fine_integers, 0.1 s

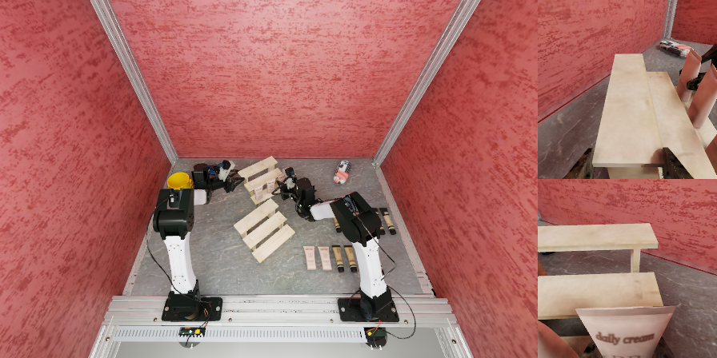R 522 -19 85, 82 51 -27, 53 -85 0, 38. L 525 180 118, 54 -81 -20, -83 -55 -1, 51. Camera -120 50 894, 63 -1 -78, 0 -100 1
52153,-1920,8538,-21776,-6170,-16583,3779,52518,17954,11803,18168,-9795,14808,5133

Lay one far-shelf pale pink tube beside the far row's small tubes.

51718,-2116,10369,-21705,-6251,-16554,3306,52545,17934,11828,18165,-9782,14796,4328
